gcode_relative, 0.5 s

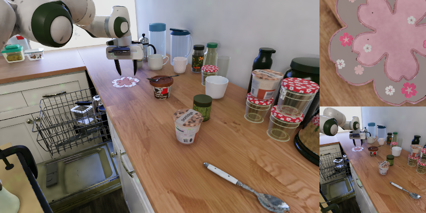R 721 274 23, 4 4 -100, -63 77 0, 79. Camera 129 -542 384, 62 59 -51, 68 -73 -2

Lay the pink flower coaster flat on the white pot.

G91 G1 X-2.0 Y-0.4 Z-8.7 A0.0 B0.0 C0.0 S79.6
